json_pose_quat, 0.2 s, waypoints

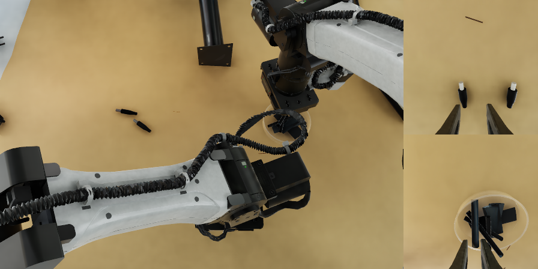R 348 -137 43, -1 0 -100, -95 -32 1, 16. L 150 -34 28, 11 0 -99, 1 -100 0, 31. Camera 2 -3 711, 40 2 -92, 1 -100 -1
{"right": {"position": [0.348, -0.137, 0.043], "rotation": [0.001, 0.812, -0.584, -0.005], "gripper": 0.016}, "left": {"position": [0.150, -0.034, 0.028], "rotation": [0.002, 0.999, 0.005, 0.053], "gripper": 0.031}}

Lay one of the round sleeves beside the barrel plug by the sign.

{"right": {"gripper": 0.000}, "left": {"position": [0.170, -0.011, 0.067], "rotation": [-0.002, 0.996, 0.083, 0.043], "gripper": 0.033}}
